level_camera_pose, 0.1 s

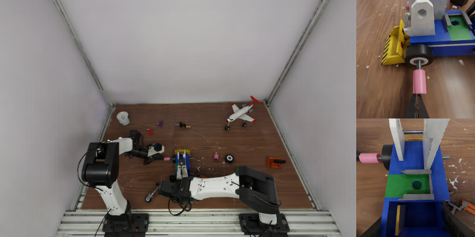R -8 825 305, 0 71 70, 100 -1 1, 72. L -123 834 409, 81 58 1, 0 3 -100, 3. Camera 879, -3 77 64, 100 4 0
R498706326500571570600499501072 L469708352581558501500503400003

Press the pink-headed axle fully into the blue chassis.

R498706326500571570600499501061 L473708351584555501501500400002
